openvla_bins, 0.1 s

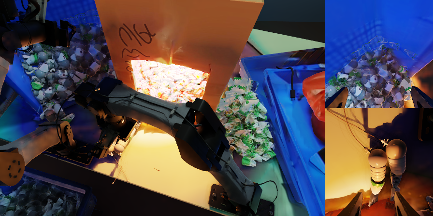R -138 86 703, -1 48 88, -89 -41 21, 48. L -308 -244 620, 22 -47 86, 96 25 -11, 92. Camera 1107, 0 -49 -87

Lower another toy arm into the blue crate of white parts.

128 131 133 127 128 127 134 128 128 128 128 128 128 255
